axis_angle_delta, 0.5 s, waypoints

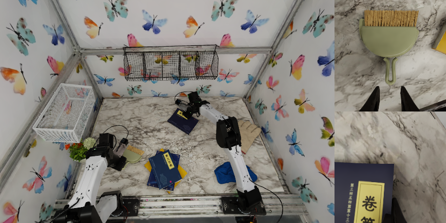R 585 -68 17, 46 35 -81, 79 -58 20, 0. L 193 304 86, 25 -11 -96, -40 -92 0, 31. Camera -122 64 878, 64 -1 -77, -2 -100 0

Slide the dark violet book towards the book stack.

right position: -0.4 0.4 -0.3; rotation: 0.34 0.67 0.66 1.5
left position: 0.0 0.0 0.0; rotation: 0.76 0.21 -0.62 0.1; gripper: 3.2
